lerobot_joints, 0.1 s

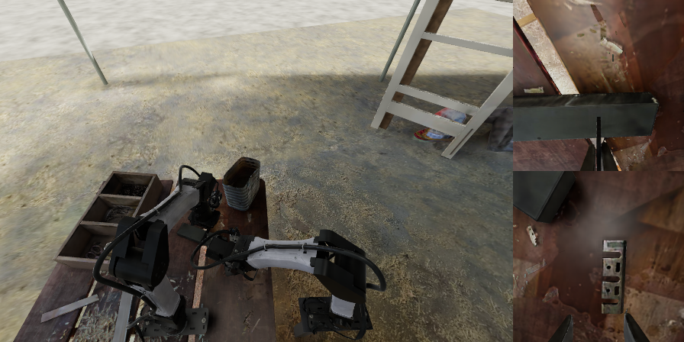R joints 69 104 68 -44 12 55, 160 63 56, 25 9 -96, 22 -97 -3, 37. L joints -14 99 71 -63 3 8, 292 180 87, -2 -4 -100, -37 -93 5, 3. Camera -91 14 849, 66 -3 -75, -3 -100 1
{"right_j1.pos": 69.0, "right_j2.pos": 103.9, "right_j3.pos": 67.9, "right_j4.pos": -44.4, "right_j5.pos": 12.0, "right_j6.pos": 55.4, "right_grip.pos": 41, "left_j1.pos": -13.9, "left_j2.pos": 98.9, "left_j3.pos": 71.1, "left_j4.pos": -63.1, "left_j5.pos": 3.1, "left_j6.pos": 8.0, "left_grip.pos": 3}

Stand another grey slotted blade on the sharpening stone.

{"right_j1.pos": 68.0, "right_j2.pos": 105.3, "right_j3.pos": 66.1, "right_j4.pos": -43.8, "right_j5.pos": 12.5, "right_j6.pos": 55.8, "right_grip.pos": 42, "left_j1.pos": -14.3, "left_j2.pos": 99.9, "left_j3.pos": 69.6, "left_j4.pos": -61.1, "left_j5.pos": 0.2, "left_j6.pos": 7.5, "left_grip.pos": 0}
